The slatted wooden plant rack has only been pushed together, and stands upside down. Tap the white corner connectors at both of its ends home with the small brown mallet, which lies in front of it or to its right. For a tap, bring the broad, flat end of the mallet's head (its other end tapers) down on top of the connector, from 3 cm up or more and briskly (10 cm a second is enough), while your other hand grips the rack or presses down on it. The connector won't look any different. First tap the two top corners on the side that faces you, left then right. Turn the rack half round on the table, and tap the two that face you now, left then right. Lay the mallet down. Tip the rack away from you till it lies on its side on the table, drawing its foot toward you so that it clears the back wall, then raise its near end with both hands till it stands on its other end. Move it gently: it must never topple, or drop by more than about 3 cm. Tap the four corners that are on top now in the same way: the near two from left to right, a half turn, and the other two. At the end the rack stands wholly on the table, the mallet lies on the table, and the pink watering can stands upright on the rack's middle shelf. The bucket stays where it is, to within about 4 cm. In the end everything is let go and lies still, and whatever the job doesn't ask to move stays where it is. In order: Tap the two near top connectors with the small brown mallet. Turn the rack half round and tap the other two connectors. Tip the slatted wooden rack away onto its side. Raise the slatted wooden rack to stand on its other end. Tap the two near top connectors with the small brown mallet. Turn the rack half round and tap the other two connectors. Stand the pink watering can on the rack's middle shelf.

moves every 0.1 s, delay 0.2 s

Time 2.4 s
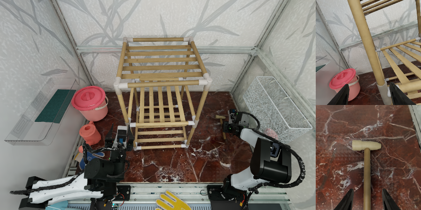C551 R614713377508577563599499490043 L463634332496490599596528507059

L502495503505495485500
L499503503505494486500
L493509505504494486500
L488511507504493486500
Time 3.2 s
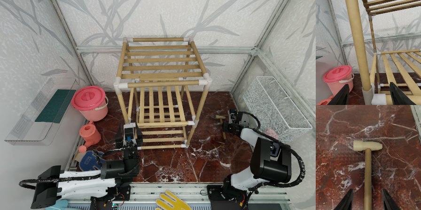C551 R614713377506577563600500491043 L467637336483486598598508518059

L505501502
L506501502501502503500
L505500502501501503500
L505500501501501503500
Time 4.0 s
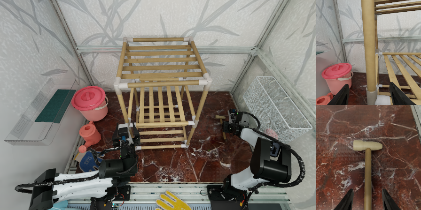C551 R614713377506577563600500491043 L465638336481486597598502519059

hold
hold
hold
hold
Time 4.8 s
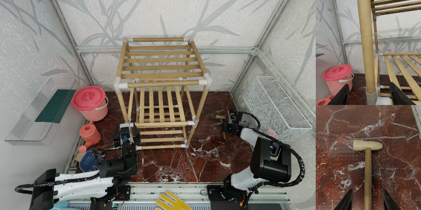C551 R614714377506577563600500491043 L465638338479485597597505522059

R500526500 L498491520502493494500
R501520501503501499500 L498491517503494494500
R501514502503501498500 L497491513503496494500
R501512502503501498500 L497491510503498494500
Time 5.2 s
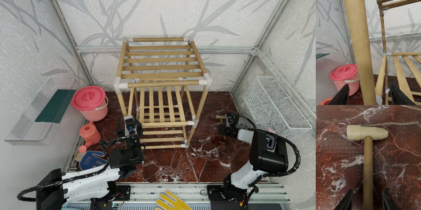C551 R614725376505580560600501491043 L464639346468485594594508534059

R500509500 L497490506503499493500
R499510497 L498491504502500494500
R499510494499501500460 L499491502502501495460
R499510493498501500460 L498491501502500495460
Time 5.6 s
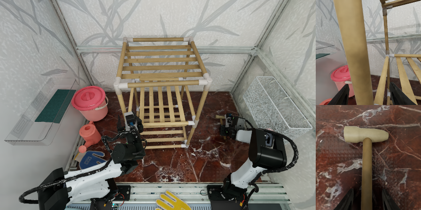C551 R614726378506577563600500491043 L463639349465485592593507537059

R498510492497501500481 L498490499503500494460
R498510492497501500487 L501492500502501496479
R498510491497501500487 L502492500501500500484
R498510492497501500487 L502493500500500501484
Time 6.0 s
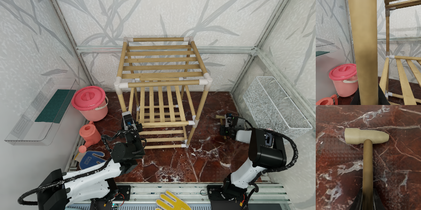C551 R614726379506576564600500491014 L463638350464485592593501537016

R498510492497500500490 L502493500500500501484
R496490492498500499490 L501493500
R495469492498499497490 L501494500
R488444491501497493490 L500494500
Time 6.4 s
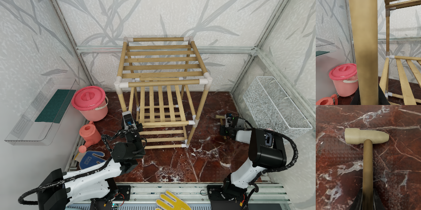C551 R614726379506576565600500491014 L463638350463486592593502537016

R483420494507495489490 L500495499
R477407497512492485490 L499496499
R476408493513492483490 L499496499
R476414487512492482490 L499496499
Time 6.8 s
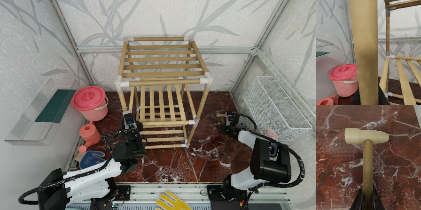C551 R611712376509575566600494493014 L463638350464486592593502537016

R477418483512493481490 L499497499
R479416482513494481490 L499497499
R481413482514494482490
R483410483515495482490
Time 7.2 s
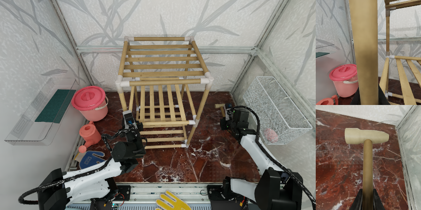C551 R601686373513563577598478502014 L463637350464486592593503537016

R484410483515495483490
R484410483515495484490
R484410483516495485490
R484410482516495486490
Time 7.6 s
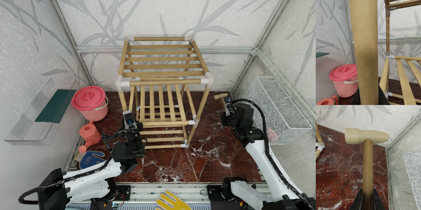C551 R593660369515549586592462506014 L463637350464486592593503537016

R484409481517495487490
R484408479517495489490
R484409479518495490490
R482413479518494490490
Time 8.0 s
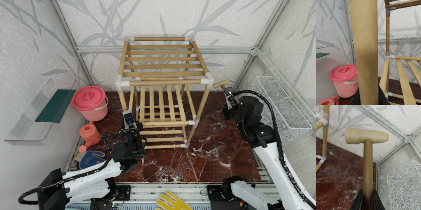C551 R586633366512533594586449507014 L463637350464485592593503537016

R480416479517494490490
R476418477517492489490
R473417475518492489490
R466424472518490487490
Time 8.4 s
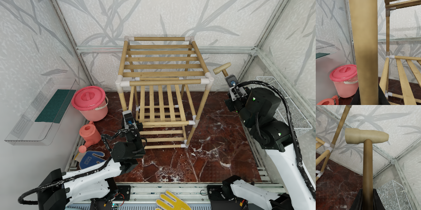C551 R577607362504516599580440506014 L463637350464485592593503537016

R460430471517489486490
R451441472516489483490
R447448473516490482490
R442457475516491481490
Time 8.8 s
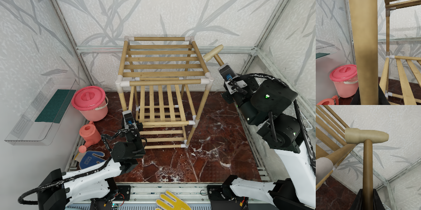C551 R560585355488500599570429508014 L463637350464485592593503537016

R441459478516493482490
R441462479517494484490
R440463480518495485490
R440469481518496486490
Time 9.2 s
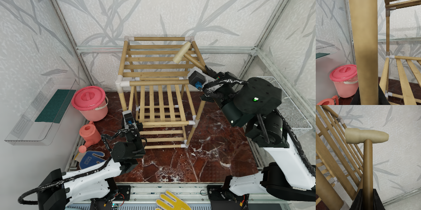C551 R534576349470494595549413509014 L463637350464485592593503537016

R439470480518497488490
R444476481517498491490
R449479481516498492490
R463484483514499496490
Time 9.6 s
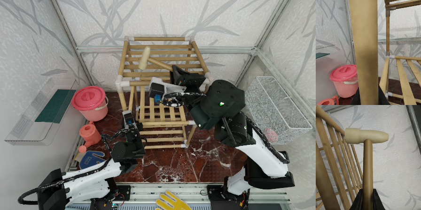C551 R504573343459487590526403498014 L463637350464485592593503537016

R475485485512500499490
R493482488509500503490
R505480492506501506490
R510480494504501507490
